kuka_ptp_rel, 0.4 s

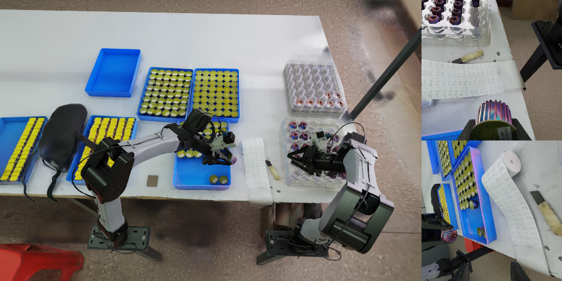R joints -28 80 53 -64 -54 -7, 257 -292 132, 37 72 -59, -17 -57 -81, 39. L joints -40 107 72 -20 48 37, 259 -68 112, -18 -82 -54, -98 13 14, 33. Camera -136 -14 913, 51 1 -86, 3 -100 0

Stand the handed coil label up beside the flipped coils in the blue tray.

R: PTP_REL {A1 -3.28, A2 3.18, A3 5.76, A4 -3.43, A5 9.87, A6 -5.27}
R: GRIP(37.9)
L: PTP_REL {A1 -0.87, A2 -2.41, A3 1.95, A4 -10.95, A5 -9.09, A6 2.66}
L: GRIP(22.3)
